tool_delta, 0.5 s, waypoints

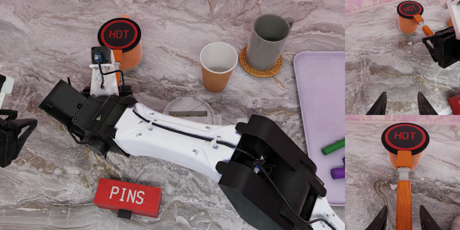R -137 629 373, -1 60 80, 100 -2 2, 45. L -287 556 269, 32 65 68, 90 0 -43, 42. Camera 723, -2 89 45, 100 2 0

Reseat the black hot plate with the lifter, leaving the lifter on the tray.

R505499501501501501499 L500500500500500500499
